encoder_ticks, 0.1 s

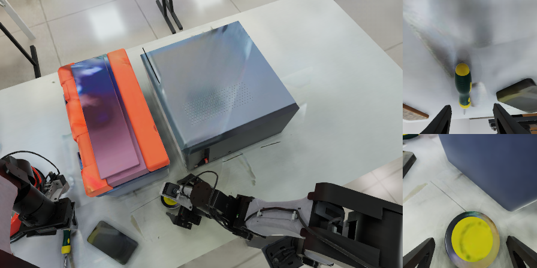R joints 44 95 25 33 -3 -3, 258 43 25, 53 59 -61, 75 -66 0, 90. L joints 16 119 90 -77 -7 26, 301 342 50, -32 6 -95, -20 -98 1, 53. Camera 135 15 713, 37 -16 -91, -40 -92 0
2554,3131,2331,2429,2017,2013,90,2226,3407,3072,1168,1964,2348,53

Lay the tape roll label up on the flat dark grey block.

2554,3161,2334,2468,2020,2021,90,2239,3363,3092,1155,1983,2367,54
